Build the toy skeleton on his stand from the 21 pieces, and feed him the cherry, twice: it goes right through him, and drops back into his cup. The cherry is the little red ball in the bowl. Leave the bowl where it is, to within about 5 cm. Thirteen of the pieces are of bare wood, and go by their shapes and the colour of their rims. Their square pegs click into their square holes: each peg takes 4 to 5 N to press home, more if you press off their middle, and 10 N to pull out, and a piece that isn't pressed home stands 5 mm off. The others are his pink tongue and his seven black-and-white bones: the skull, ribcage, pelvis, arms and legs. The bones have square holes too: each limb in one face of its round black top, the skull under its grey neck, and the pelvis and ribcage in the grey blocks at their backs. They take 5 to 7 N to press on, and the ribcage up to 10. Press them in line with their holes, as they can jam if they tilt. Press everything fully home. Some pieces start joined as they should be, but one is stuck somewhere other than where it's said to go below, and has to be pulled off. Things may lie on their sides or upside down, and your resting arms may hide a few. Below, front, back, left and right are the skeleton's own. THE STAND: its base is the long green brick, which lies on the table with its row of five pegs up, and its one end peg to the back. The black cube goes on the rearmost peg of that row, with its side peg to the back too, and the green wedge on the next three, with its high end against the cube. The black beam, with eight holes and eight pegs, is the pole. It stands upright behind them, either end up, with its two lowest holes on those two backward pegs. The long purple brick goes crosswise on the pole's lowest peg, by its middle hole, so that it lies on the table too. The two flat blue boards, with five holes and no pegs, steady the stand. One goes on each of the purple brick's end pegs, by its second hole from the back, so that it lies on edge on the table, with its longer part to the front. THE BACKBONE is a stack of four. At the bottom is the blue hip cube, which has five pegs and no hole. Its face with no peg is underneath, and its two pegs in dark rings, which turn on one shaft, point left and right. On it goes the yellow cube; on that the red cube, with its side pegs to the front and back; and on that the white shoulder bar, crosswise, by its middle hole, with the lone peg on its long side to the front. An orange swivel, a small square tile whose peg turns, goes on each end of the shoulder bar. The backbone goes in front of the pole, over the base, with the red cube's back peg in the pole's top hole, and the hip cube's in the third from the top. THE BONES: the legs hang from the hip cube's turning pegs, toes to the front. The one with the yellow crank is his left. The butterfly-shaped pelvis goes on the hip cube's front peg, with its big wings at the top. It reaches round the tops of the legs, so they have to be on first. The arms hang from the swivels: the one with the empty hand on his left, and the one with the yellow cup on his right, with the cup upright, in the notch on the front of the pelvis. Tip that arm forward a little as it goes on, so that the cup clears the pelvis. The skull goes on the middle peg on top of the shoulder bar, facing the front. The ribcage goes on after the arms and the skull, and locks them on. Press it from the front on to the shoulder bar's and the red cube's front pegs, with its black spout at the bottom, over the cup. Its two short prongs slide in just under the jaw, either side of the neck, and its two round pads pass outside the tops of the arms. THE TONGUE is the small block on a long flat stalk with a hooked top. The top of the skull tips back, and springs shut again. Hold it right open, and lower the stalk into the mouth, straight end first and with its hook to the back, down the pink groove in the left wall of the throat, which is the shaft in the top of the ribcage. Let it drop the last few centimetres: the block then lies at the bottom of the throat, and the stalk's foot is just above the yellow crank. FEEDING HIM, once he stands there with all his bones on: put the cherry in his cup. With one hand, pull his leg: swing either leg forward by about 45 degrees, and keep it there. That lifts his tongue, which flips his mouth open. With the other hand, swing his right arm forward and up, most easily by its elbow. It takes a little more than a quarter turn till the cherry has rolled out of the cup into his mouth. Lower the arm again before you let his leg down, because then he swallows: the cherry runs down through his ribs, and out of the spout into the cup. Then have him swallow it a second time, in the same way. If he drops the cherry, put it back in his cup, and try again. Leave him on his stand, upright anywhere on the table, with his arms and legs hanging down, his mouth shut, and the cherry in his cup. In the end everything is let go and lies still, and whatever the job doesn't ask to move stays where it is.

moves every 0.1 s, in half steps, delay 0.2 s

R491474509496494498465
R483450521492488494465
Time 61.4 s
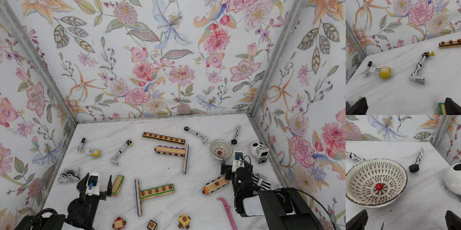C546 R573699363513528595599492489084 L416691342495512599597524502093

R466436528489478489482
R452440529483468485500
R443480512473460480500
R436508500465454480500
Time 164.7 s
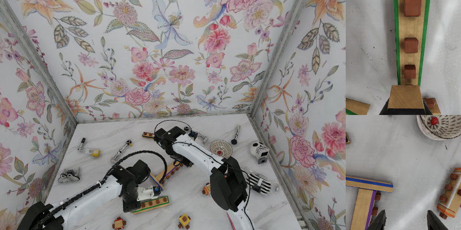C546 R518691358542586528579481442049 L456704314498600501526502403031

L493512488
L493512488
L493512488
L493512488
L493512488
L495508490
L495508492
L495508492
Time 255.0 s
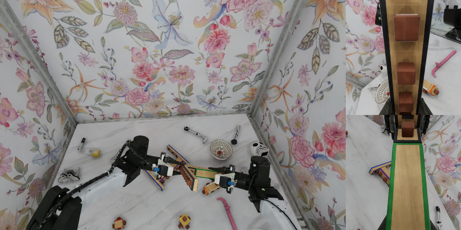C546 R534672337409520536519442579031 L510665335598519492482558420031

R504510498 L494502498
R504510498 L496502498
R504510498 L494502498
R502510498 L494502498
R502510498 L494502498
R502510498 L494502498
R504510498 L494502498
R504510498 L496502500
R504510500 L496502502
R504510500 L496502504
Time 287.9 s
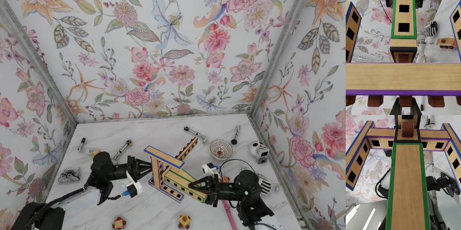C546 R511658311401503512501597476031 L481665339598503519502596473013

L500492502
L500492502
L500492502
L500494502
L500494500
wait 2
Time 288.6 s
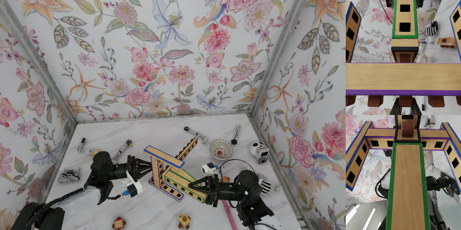C546 R511658311401503512500597476031 L481664339598503519502597474013

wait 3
L504498498
L508498495
L508498495
L504500496
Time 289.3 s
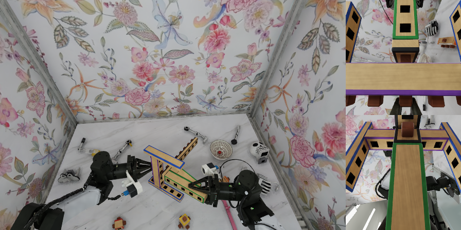C546 R511658311401503512500597476031 L481664338598503519502597475013

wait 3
R500502502 L502500496500502500490
R498500504500502500490 L504498494
R498502506 L504498492500504500490
R496502508 L507498490
R498502508 L506498492
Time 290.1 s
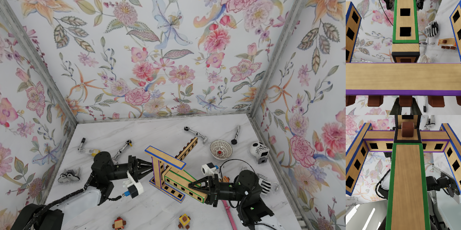C546 R511658311401503512500597476031 L482663338598503518502597475013

R496502508 L506500492
R496502508 L506500492
R496504508 L509500491
R496502506 L509500491
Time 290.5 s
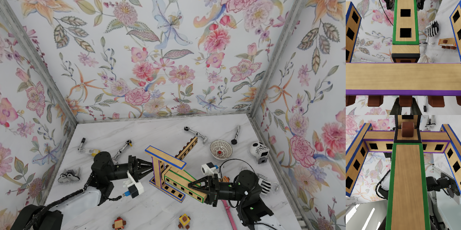C546 R511658311401503512500597477031 L482663338598503520502597475013

R496502504 L509500489500506500490
R495500510494506496490 L513496479504512502490
R495496516491510489490 L518492471508516506490
R495502518492518494490 L522492463506526502490
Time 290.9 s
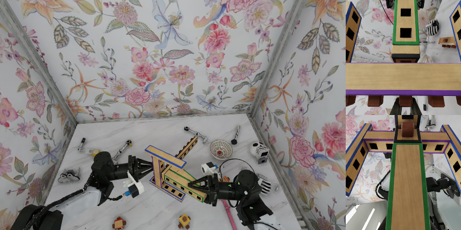C546 R511658311401503513500597477031 L482663339598503520502597475013

R495512520498524500490 L527492456502536496490
R502522532496516502490 L529500446498530494490
R507526549490506499490 L532504438494520494490
R506522532496502504490 L525508453493518492490
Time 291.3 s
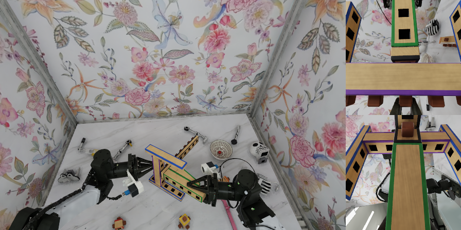C546 R510656311401504516500597478031 L482661339598504519501598478013

R503520510500504508490 L518510465491518489490
R502506506496512500490 L522494463500524496490
R500496506489514487490 L523494459507524508490
R497506514487520491490 L527496450506534506490
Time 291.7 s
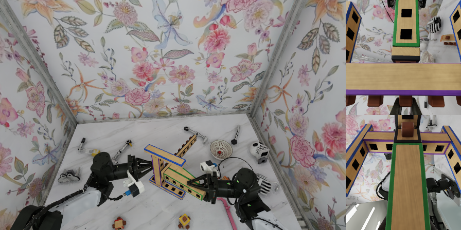C546 R510658313401501513499598479031 L482663339597502522504597476013

R497514524492528498490 L532494442504544498490
R497522522494520500490 L523508457498532496490
R501524518492510500490 L516516467496520498490
R503516514494502500490 L514510473496512498490
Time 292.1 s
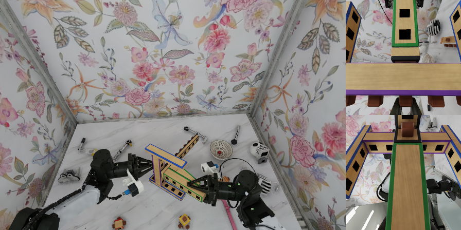C546 R510656311401503516499598478031 L482661339598503518501597478013

R503514508494498500490 L509510477496508498490
R504512504494496500490 L507512480496504498490
R504512500494496500490 L507512480496504498490
R502508496496494500490 L505510486496502498490
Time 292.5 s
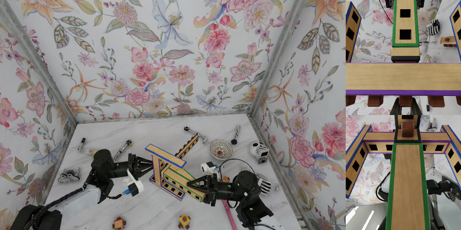C546 R510657312401503515499598478031 L482662339598503519502597477013

R500506492496492500490 L505510490496502500490
R501506490498492500490 L502510494496500500490
R501506488498492500490 L500510496
R501506488496492500490 L500510494
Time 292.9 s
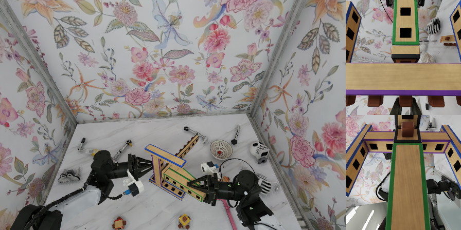C546 R510657312401503515500598478031 L482662340598503521502597477013

R501506488496492500490 L502510494
R499506488496492500490 L502510494
R499506488496492500490 L502510494
R501506488496492500490 L502510494
R501506488496492500490 L502510494
R499506488496492500490 L500510494
R499506488496492500490 L500510494
R501506490496492500490 L502510496
R501506490498492500490 L502510496
R501504490498492500490 L502510496
R499506490496492500490 L502510496
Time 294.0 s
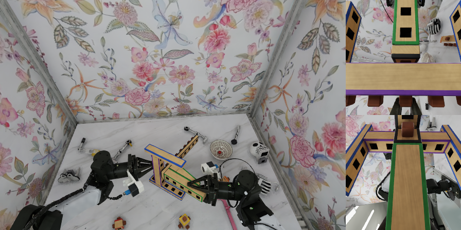C546 R510657312401503514500597478031 L482662339598502521503597477013

R499504490498492500490 L502510496
R499504490498492500490 L502510496
R499504490498492500490 L502508496
R501504490498492500490 L502508498
R501504490498492500490 L502506498
R501504490498494500490 L502506498
R499502490498494500490 L502504498
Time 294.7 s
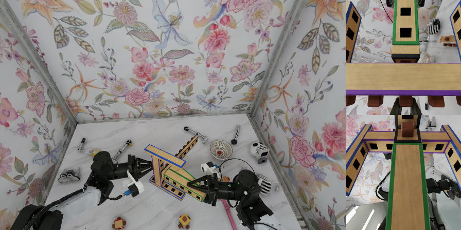C546 R510657312401503514500597477031 L482663339598503521503597476013

R499502492498494500490 L502506498
R499502492498494500490 L502506498
R499502492498494500490 L502506498
R499502492498494500490 L502506500
R499502492498494500490 L502506500
R499502492498494500490 L502504500
R499502492498494500490 L502504500
R499502492
R499502492
R499500492
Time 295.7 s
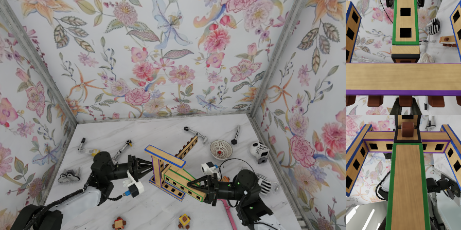C546 R510658312401503513500597477031 L482663339598503521503597476013

R499500492
R498500498500498500490 L502500498
R498500504500502500490 L502498496500502500490
R498502506 L504498494
R498502506500504500490 L506498492502504500490
R498500506 L506496492
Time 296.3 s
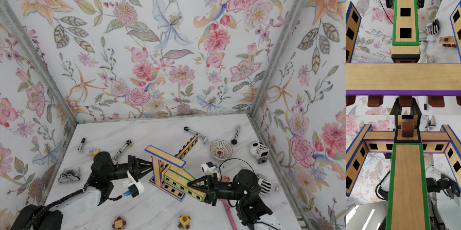C546 R510658312401503513500597477031 L482663339598503521502597476013

R498500506 L507496490
R498500506 L507496490
R496500506 L507496490
R496500506 L507496490
R498500506 L507496490
R495498514494510496490 L509494481504510502490
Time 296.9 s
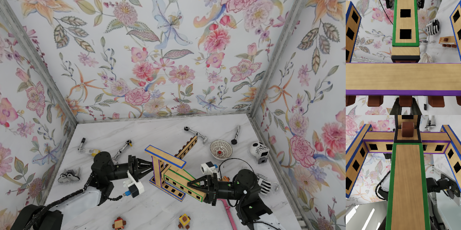C546 R510658312401503513500597477031 L482663339598503521502597476013

R495496522493514490490 L514490473508514506490
R494504528494524494490 L520488463508526502490
R494510536500534500490 L527484452506538494490
R499516552500528500490 L534482442504534492490
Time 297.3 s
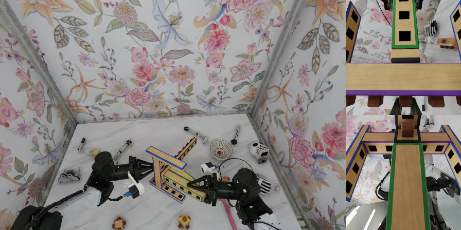C546 R510657311401505513502597474031 L482663338598505520500597475013

R506522568494520498490 L541484426504530492490
R505514542502512504490 L525488451502520492490
R503510514507510508490 L511494477499514490490
R500496508504516500490 L514482473508518497490
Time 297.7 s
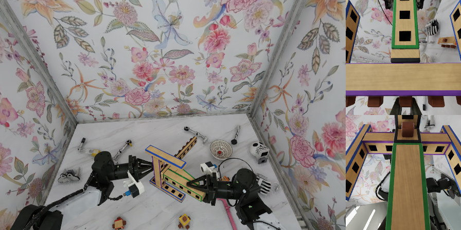C546 R510659313401504510501597474031 L482665339597504523502596473013

R497486510497518490490 L516478471514518507490
R496496528495530492490 L527476450512536503490
R495506546500544496490 L536472432510552497490
R496510528502524500490 L518488467504526494490
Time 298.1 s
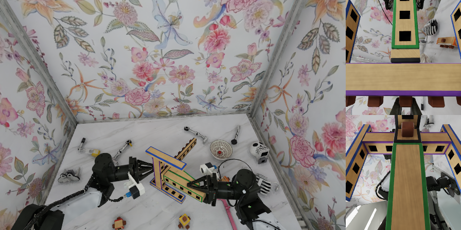C546 R510658311401504512501597474031 L482664338598504520501597475013

R501508510502502500490 L500504498500500498490
R504504502502494500490 L496502504502494498490
R504498496504494500490 L493502512502490500490
R500496494 L495496510502492498490
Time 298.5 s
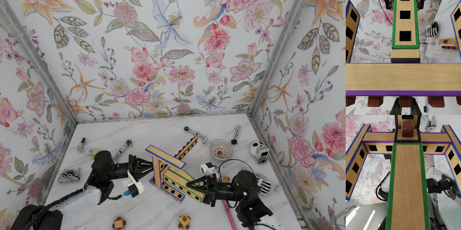C546 R510658312401504513500597476031 L482664338598504520502597475013

R500496494 L495496510502494498490
R500496494 L496494508502494498490
R500496496 L496494508
R500496496 L496494508
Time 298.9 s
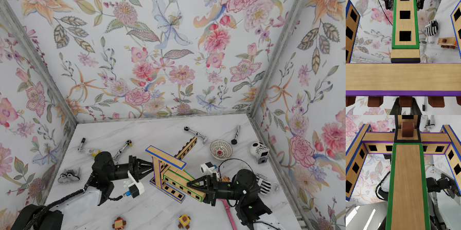C546 R510658312401504513500597475031 L482664338598504520502597474013

R500496494 L496494508
R500496494 L494494508
R500496496 L496496508
R500496496 L496496508
R500496496 L496494508
R500496496 L496494508
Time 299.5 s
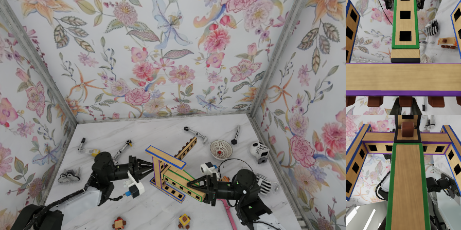C546 R510658312401504512500597475031 L482664338598503520502597474013

R500496496 L496496508
R500496496 L496494508
R483482517502510494490 L498498504502498500516
R467470540503520488490 L500500502500500500516
R469470540503520490490 L500500500500500500513
R468488564505534482490
R463504582510546475490 L505502488498508500500
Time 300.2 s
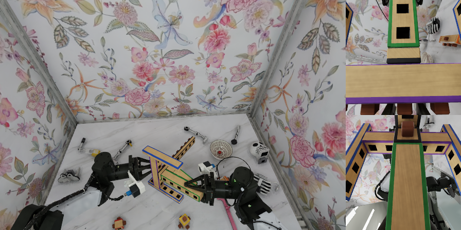C546 R506655312401507511504596474031 L481663340597503525503597475027

R458516596512554465490 L485502479498510500500
R464532602513560457490 L474502464500518500500
R474552603515562451490 L469500446500526500500
R485564605517564447490 L468492432502532500500
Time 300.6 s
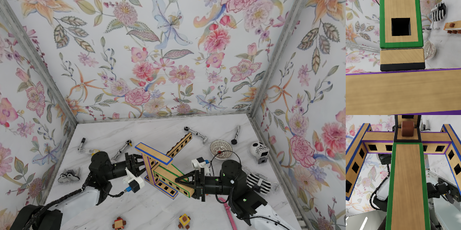C546 R498654315403517517513596477031 L476665346593504535506596474027

R499576610520568441490 L487482427508538499500
R511588611520570437490 L507474426512542497500
R527600614522574431490 L523472425514544497500
R541598611516572441490 L533468420518548495500
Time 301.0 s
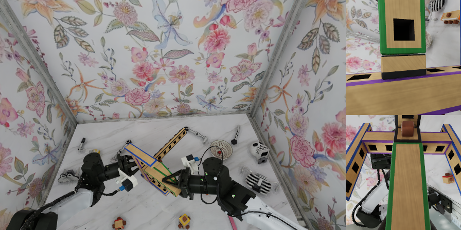C546 R488656316407529523527596487031 L467668347591508542507594467027

R551588609511570451490 L539464416520550495500
R557586610507568458490 L543464417520552495500
R559584612506566460490 L543462415520552495500
R559584612504566462490 L543462415520552495500
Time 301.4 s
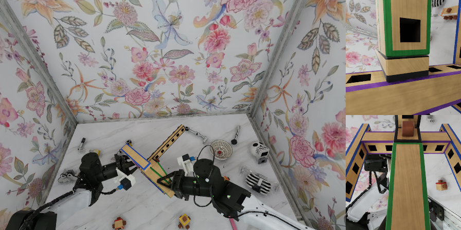C546 R486657315410534527533594492031 L466669348590509543507594466026

R559584612504566462490 L543462415520552495500
R559584612504566462490 L543460415520552495500
R559582612504566462490 L543460415520552493500
R559582610506566462490 L545460415520552493500
